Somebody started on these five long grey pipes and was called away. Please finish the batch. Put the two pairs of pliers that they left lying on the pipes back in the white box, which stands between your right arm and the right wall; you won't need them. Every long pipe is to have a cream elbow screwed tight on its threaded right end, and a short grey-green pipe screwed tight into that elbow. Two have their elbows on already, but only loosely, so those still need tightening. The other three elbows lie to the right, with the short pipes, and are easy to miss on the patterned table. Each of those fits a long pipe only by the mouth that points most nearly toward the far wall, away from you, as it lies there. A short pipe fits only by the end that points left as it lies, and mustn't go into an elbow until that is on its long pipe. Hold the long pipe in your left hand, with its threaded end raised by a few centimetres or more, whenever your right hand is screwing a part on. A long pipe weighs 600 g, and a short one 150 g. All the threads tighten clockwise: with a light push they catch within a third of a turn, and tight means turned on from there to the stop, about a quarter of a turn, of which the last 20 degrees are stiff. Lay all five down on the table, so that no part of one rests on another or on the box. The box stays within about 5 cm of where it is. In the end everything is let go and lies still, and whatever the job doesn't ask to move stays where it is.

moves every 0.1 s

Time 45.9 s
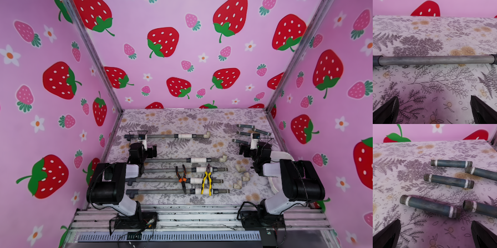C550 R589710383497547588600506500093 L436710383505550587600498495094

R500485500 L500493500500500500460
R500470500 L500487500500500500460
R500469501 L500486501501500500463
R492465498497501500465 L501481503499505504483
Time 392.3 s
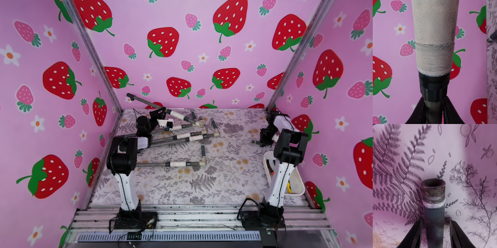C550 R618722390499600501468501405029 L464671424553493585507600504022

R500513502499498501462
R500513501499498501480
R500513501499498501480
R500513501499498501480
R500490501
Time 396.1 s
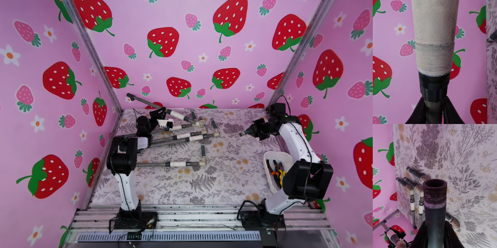C550 R580675382463580548531559426021 L464672424553493585507600504022

R459473510525477503490
R460474511525478504490
R460475512525478503490
R460474513526478503490
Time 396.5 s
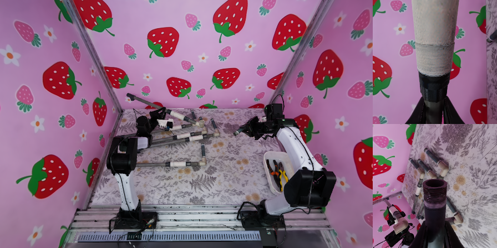C550 R568668381451569553543572446021 L464672424553494585506600504022

R461473514527478503490
R461473514528478503490
R462472514528478503490
R462472514529478503490
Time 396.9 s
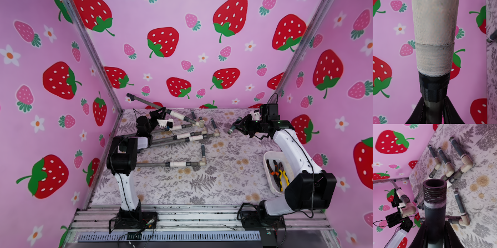C550 R558663383440558555551581470021 L464672424553494585507600504022

R463472514529477503490
R463472513529477503490
R464472513530478503490
R464474514530478503490
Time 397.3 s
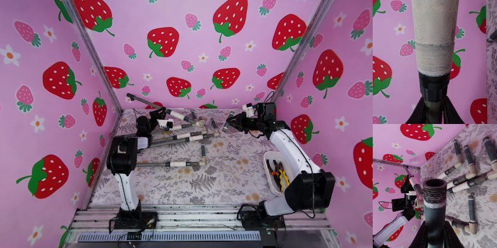C550 R548655384429545554553585499021 L464672424553494585506600504022

R465477514530478503490
R465481514529478503490
R466482514529478502490
R467481513530478502490
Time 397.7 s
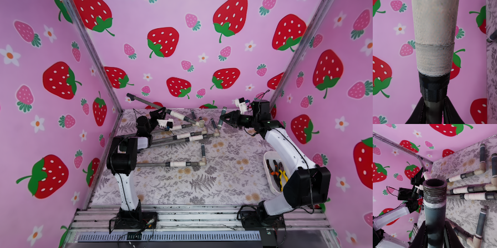C550 R539651386419534548550583526020 L464672424553494585506600504022

R468478512531479503490
R469473512532479503490
R470471511533479504490
R470471510534479504490
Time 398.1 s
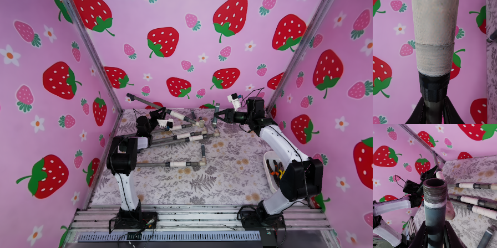C550 R532647388411524539542574552020 L464672424553494585506600504022

R471476508534479504490
R472479507533479504490
R473480506533479504490
R474481506533480504490
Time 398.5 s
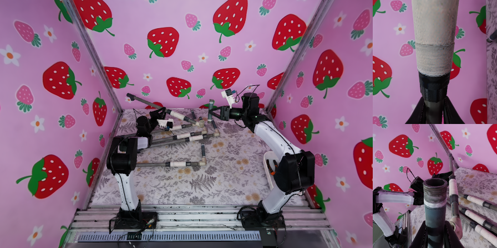C550 R524642389405514527530559575020 L464672424553494585506600504022

R475483504533480504490
R477486503531481504490
R482491503525485503490
R485497502524485503490
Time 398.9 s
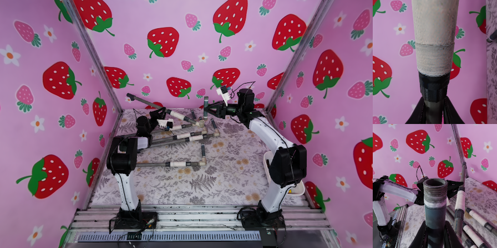C550 R519639390402508516518543589020 L464672424553494585506600504022

R487501502523486503490
R487504502521487504490
R490508502520487503490
R493510501519488503490
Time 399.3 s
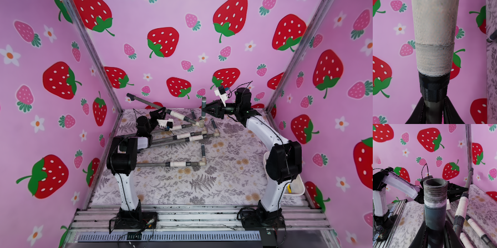C550 R516639390400504506507527596020 L464672424553494585506600504022

R495510501520488503490
R496511501518489503490
R497508502514491503490
R497507503510494503490
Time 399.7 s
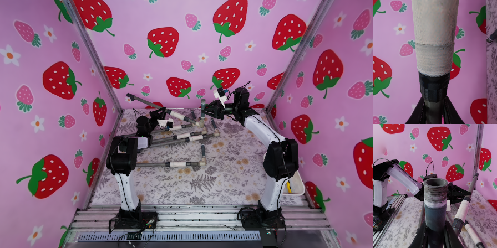C550 R516641389400503499500515599020 L464672424553494585506600504022

R498505504507496502490
R498505504505497502490
R498507505504497501490
R498507505503497501490
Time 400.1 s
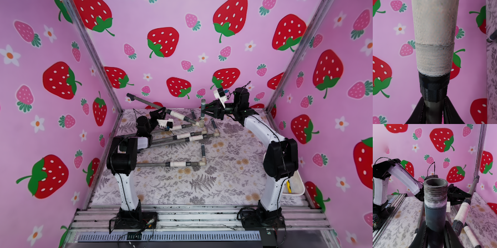C550 R515640389400502497497511599020 L464672424553494585506600504022

R498507505502498501490
R499505503
hold
hold
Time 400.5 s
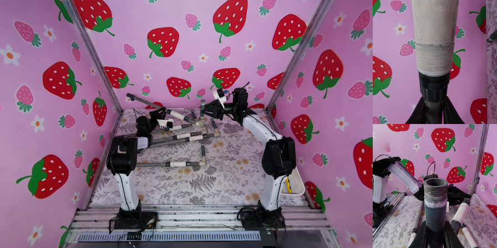C550 R515642390400501495496508600020 L464672424553494585506600504022

hold
hold
hold
hold
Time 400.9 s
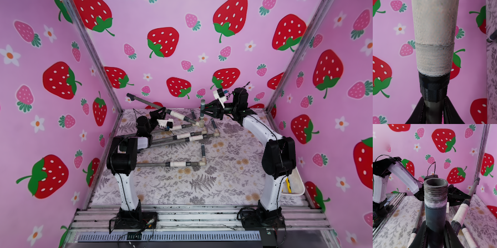C550 R515641390400501495495508600020 L464672424553494585506600504022

R500502500
R500502500
R500502500
hold
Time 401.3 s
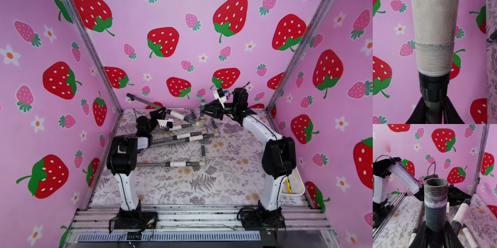C550 R515641390400501495495509599020 L464672424553494585506600504022

hold
hold
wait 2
R501506500
R503512499499500500490
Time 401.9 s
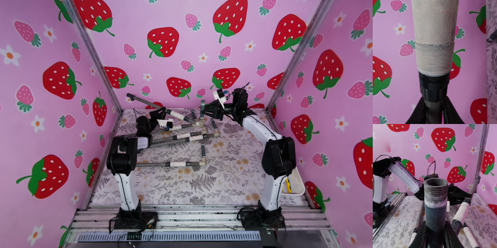C550 R515643390400501495495511599020 L464672424553494585506600504022

R502515499
R501512499
R501510499504499501490
R500512499504499501490
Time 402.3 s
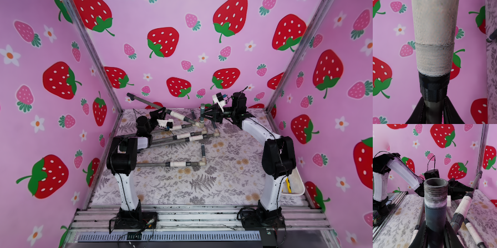C550 R515648389400501495495513599020 L464672423553494584506600504022

R500508499504499501490
R500506499
R500503500502503501490
R500503500501507500490
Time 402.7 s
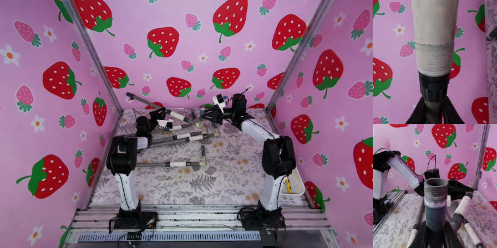C550 R515650389400501495495510599020 L464672423553494585504600505022

R500502501500513499490
R501498503499518499490 L500497501499500496490
R500497504499523499490 L500496501500500496490
R500498506499527499490 L498496501500499496490
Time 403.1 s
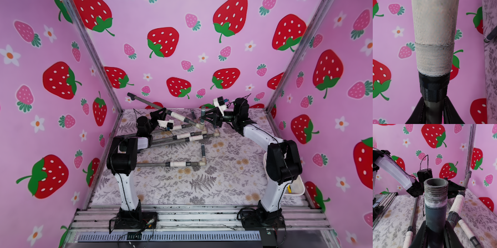C550 R516650388401502511511509599020 L464673423554495584504600504022

R500499508499529498490 L498496502500499497490
R500501510498530498490 L498496502
R500503510497531498490 L498495502
R501505510497531498490 L498495502
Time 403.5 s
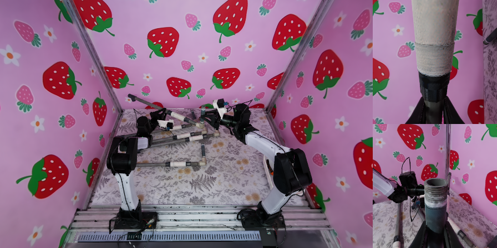C550 R516648388408503538538507592020 L464673423554495584507600502022

R501506510496532498490 L498495501
R502507510496532498490 L499495501
R503507509496532498490 L500495501
R504507508496531499490 L501496500
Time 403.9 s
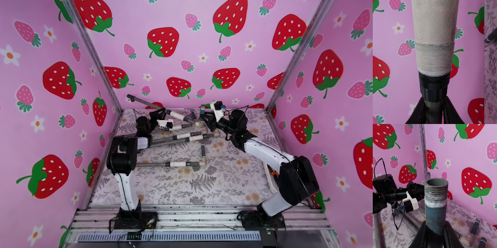C550 R515648390423504563564506577020 L463673424553494585507600502022

R505507507496531499490 L500496500
R506507506496531499490 L501497500
R506507505496531498490 L501497500
R507508504496531498490 L502497500
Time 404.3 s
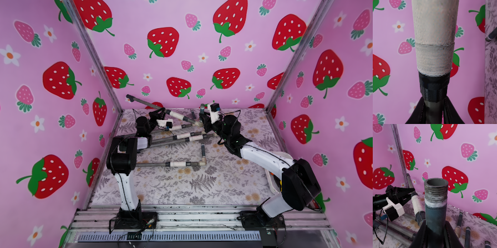C550 R515648391444506583583505556020 L463673424552494585507600502022

R507508503496531498490 L503497499
R508507503497531498490 L503497500
R508506504497532498490 L502497500
R507506505497532498490 L501498500
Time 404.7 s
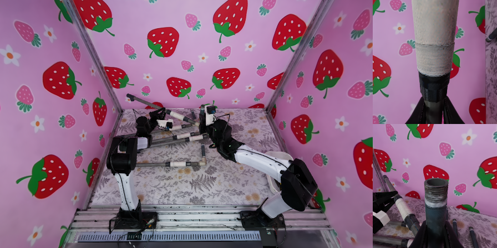C550 R516649391470507595595504530020 L463672424553494585507600503022

R507506505497532498490 L500498501
R507506504497532499490
R508506503498532499490
R508507502498532499490
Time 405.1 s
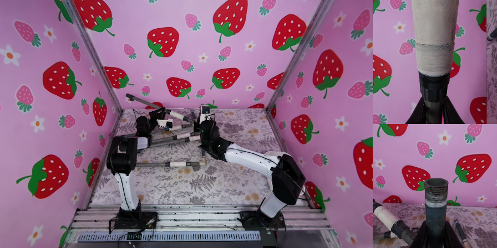C550 R516649391498508600600502502020 L463672424552493585507600504022

R508507501498532499490
R508507500498532499490 L502500499
R508508499498532499490 L502500499
R509508498498532499490 L503499499
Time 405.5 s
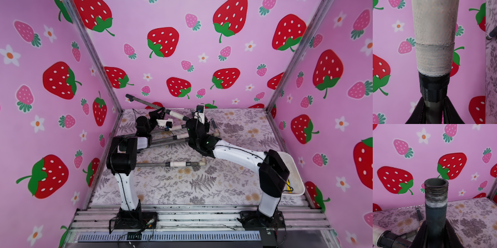C550 R516649392526510596597498474020 L462673424551494586507600502022

R509507497499525499490 L496497485501494501490
R509507496501517500490 L488494472502487501490
R509507496501510501490 L486493465503485502490
R507502498502507502490 L481485459505481503490
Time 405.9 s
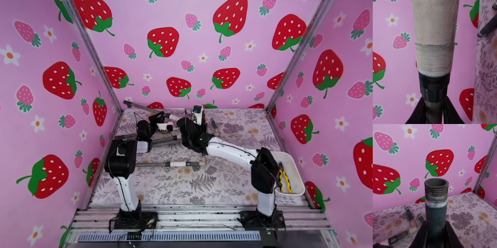C550 R517651391539511592592495462020 L461676418543499590507600498022

R505499499503506503490 L478478458507479504490
R503498500503505502490 L480479460507480503490
R503498500503504501490 L481480457506479503490
R503498501503504502490 L485480454507478503490
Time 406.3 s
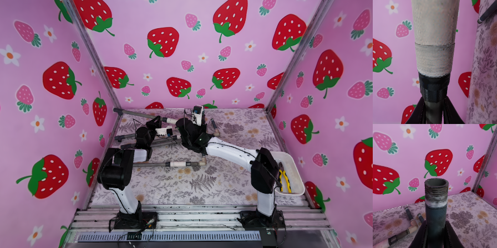C550 R517651391540511591592496460021 L456674407527500596504600499022

R503499501503504502490 L487481456507479503490
R501498502502502502490 L488482459507480503490
R500498502 L490484463506482503490
R498499502 L491486465506484502490
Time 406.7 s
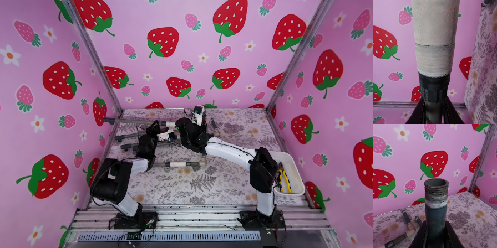C550 R519651391544509589590497456021 L454672396509499600501600501022

R497500501 L491488469505486502490
R497500501 L492490473505488502490
R497500500 L494491479504491502490
R497497500 L494493485504494501490
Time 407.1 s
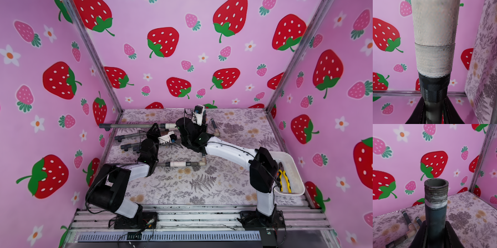C550 R519650391544509589590499456021 L454670391499497600499600503022

R497494500 L495494489504497501490
R498492501 L495495490503498501490
R498491501 L496496490503499501490
R499490500 L497498491
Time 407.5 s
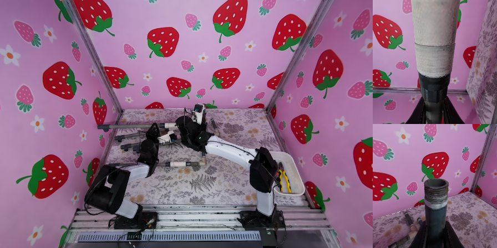C550 R518649392543509590590500457021 L453669390497496600499600504022

R500490500 L498500492
R501491499 L500500495
R503492499 L502500497
R505492499 L503500498
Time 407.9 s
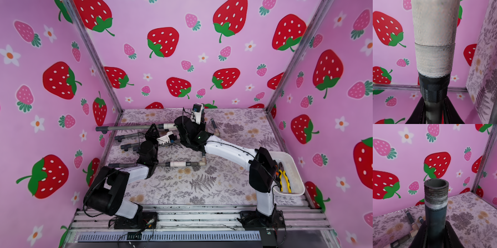C550 R516648391541510590591499458021 L451669389495495600500600505022

R505492500 L503499499
R505492500 L503499499
R506491500 L503498499
R506492500 L504498500
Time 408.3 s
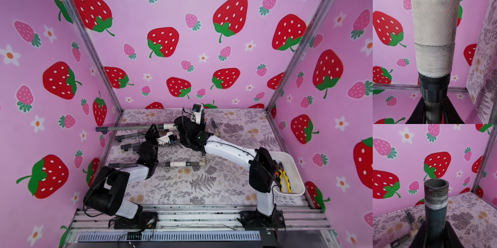C550 R516648391541510590591498459021 L451669388495495600500600505022

R505492500 L503499500
R505493500 L503499500
R505493500 L503499500
R505494500 L503500500
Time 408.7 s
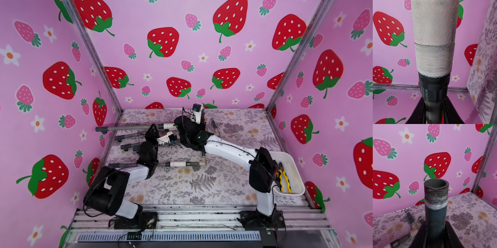C550 R516648391541510590591498459021 L451668388495494600499600506022

R505495500 L503500500
R505495500 L503501500
R504495500 L503501500
R504495500 L503501500
R504496500 L502502500
R503496500 L502502500
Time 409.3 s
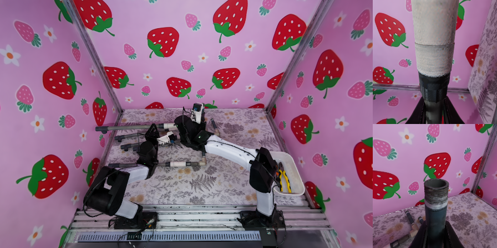C550 R517647391541510590591498459021 L452668388496493600499600507022

R503497500 L502503500
R502498500 L501503500
R502499500 L500503500
L500504500
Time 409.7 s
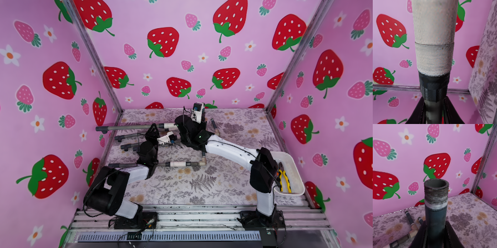C550 R517647391541510590591498459021 L452667388497492600499600507022

L500504500
L499504500
R501500500501501500522 L499504500
R501500500501501500521 L499504500
R500500499501501501518 L499504501
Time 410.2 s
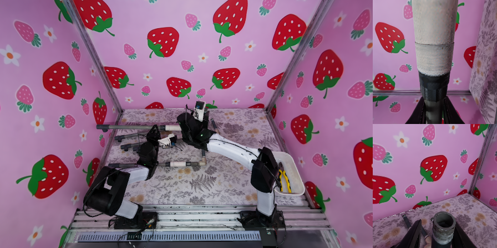C550 R521644393545509589589500455040 L455671387502496600492600504022

R491506496 L494496503500496494490
R483513495497495498500 L488487504503493491490
R482515496497495498500 L487486504504493490490
R484515498497487498527 L489486504504494491490
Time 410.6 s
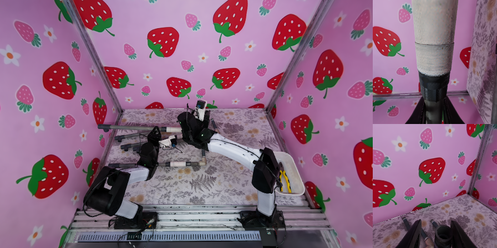C550 R520643391544508589590501456046 L455672387502498600492600502022

R489515502498479499527 L492486504504495492490
R495513504498474499515 L494486504504497493490
R495498504501471503500 L496488503504498495490
R496487506503470506500 L498493501502499497490
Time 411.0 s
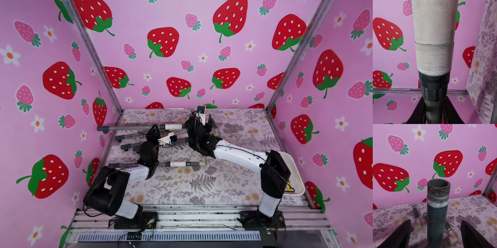C550 R518649390523512597597499477066 L453669388498496600498600504022

R494489505504469505500 L499497500
R492495504503468503500 L499498499
R489500503502467502500 L500498499
R488501502502467502500 L500497500
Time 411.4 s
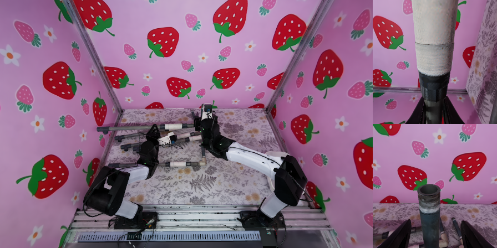C550 R519648392495511599600503505066 L453669388498495600499600504022

R488499501503467502500 L500498499
R488498499503466502500 L500498499
R488499497503466502500 L500498499
R488499495503466502500 L500498499
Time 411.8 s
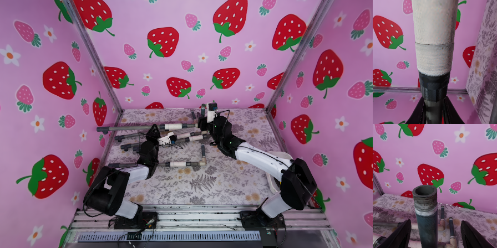C550 R519648393471511595596506528066 L453669388497495600499600504022

R488499493503465502500 L500498499
R488500492503465502500 L500498499
R489500490504465502500 L500498499
R489500488504465502500 L500498499
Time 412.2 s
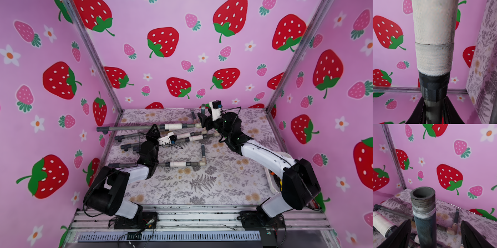C550 R518648394445509583584509554066 L453669388497495600499600504022

R488502488503464502500 L500498499
R489505490502473501500 L500498499
R489507492502481500500 L500498499
R491502493502489500500 L500498499
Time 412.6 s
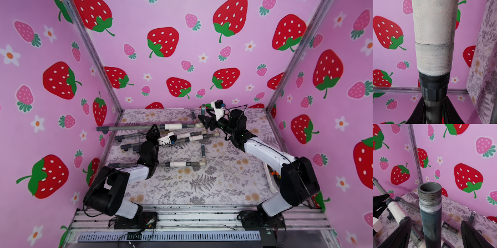C550 R517649392426507566567511574066 L453669388497495600498600505022

R494499496503493500500 L500498500
R497499499503496500500
R498499501503497500500
R499500502502498500500
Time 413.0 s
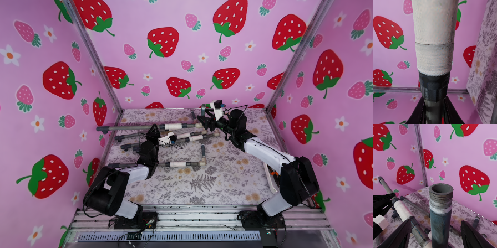C550 R515648390423506563563510577066 L453669388497495600498600505022

R499501502
hold
R502499502
R502499502
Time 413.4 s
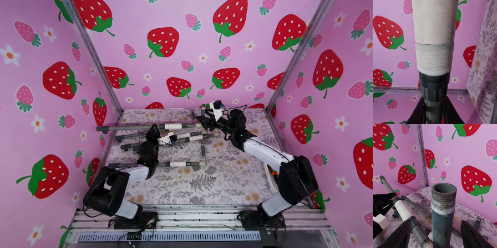C550 R515648390422505562562509578066 L453669388497495600498600505022

R502500501
hold
hold
hold
R500501504498501501486
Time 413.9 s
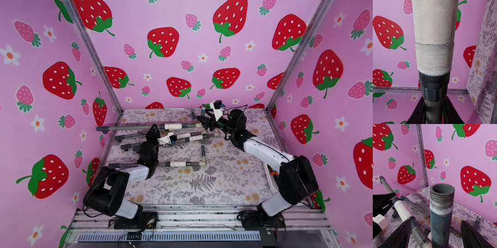C550 R515648391422505562562509578064 L453669388497495600498600505022

R500501507497501502486
R500501507497501502474
R500502504497500502482
R500502501497500502490
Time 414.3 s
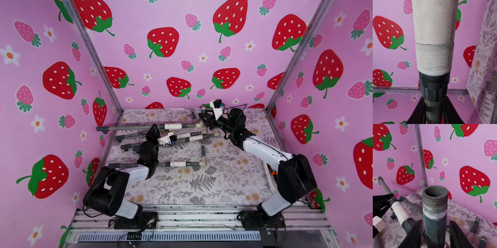C550 R515648392422505563563510577036 L453669388497495600498600505022

hold
hold
hold
R500501500498500501463
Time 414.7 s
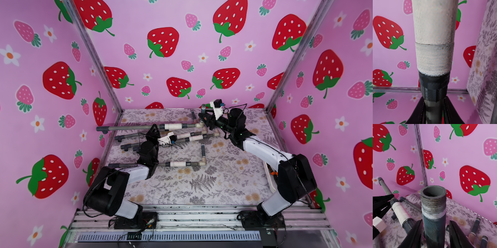C550 R515648392422505563563511577036 L453669388497495600498600505022

R500501500499500501464
R500501500499500500479
R500501500499500500479
R500501500499500500479
R500501501499508500490 L500498495501498500490
R501501502499517499490 L500498491501496500490
R503501503498525498490 L501498486501494501490
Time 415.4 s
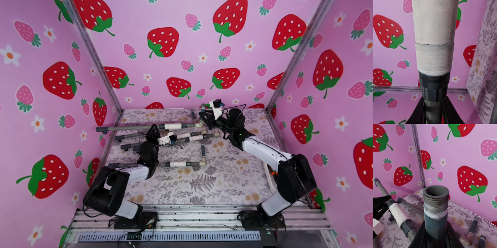C550 R514648393426505567567510574021 L452669388495495600499600505022

R505501502497530498490 L501497482501493501490
R508504500495532498490 L502498479501493502490
R512508502495535498490 L504499479500494503490
R515512503494536497490 L507501480499495504490
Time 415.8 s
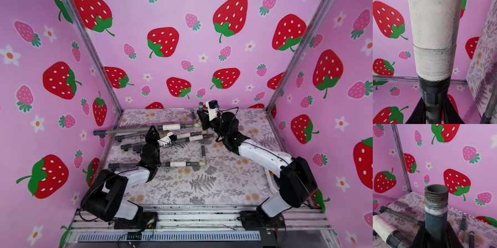C550 R512645393443505582582508557021 L450667384484494599500600506022

R517513505494538497490 L509501480499496505490
R519512505494539497490 L511501479499497505490
R519511506494539496490 L512501479499498505490
R519512506494539496490 L513502480499498505490
